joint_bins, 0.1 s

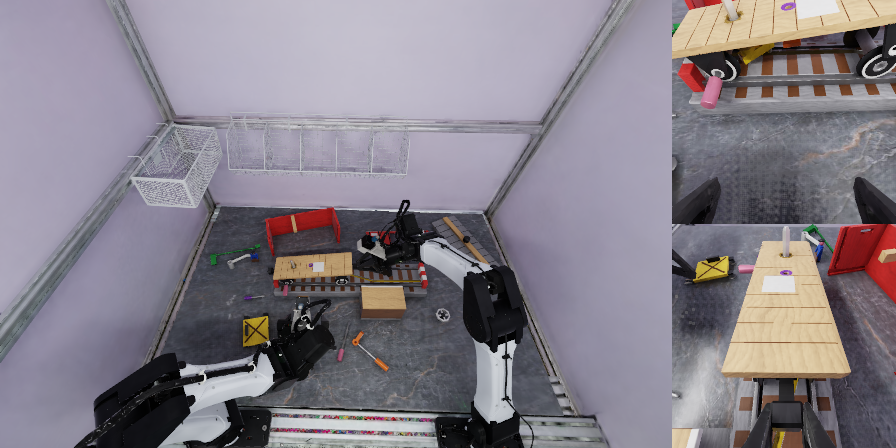R joints 18 124 93 -34 -55 -61, 415 -21 108, -2 85 -52, 100 2 0, 20. L joints -56 76 24 1 -44 -39, 254 137 72, 83 1 -56, 1 -100 -1, 89. Camera -51 50 859, 64 1 -77, 3 -100 1

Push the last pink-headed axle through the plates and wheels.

128 128 128 128 128 128 0 128 128 128 128 128 128 250
